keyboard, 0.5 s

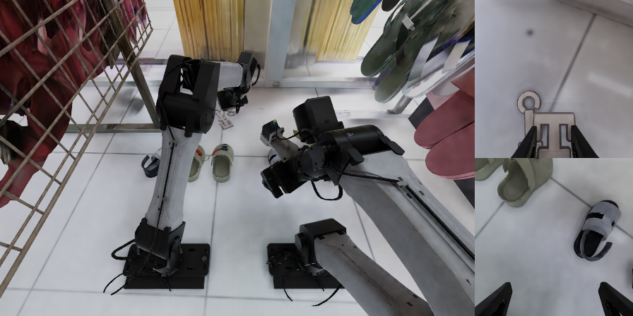R 102 437 284, -26 89 39, 82 -1 57, 87. L -45 517 657, -28 80 53, 91 5 41, 35. Camera 561, -1 79 61, 100 1 0

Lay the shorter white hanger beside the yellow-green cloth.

L> d113 r3 w1 i1 e21 x17
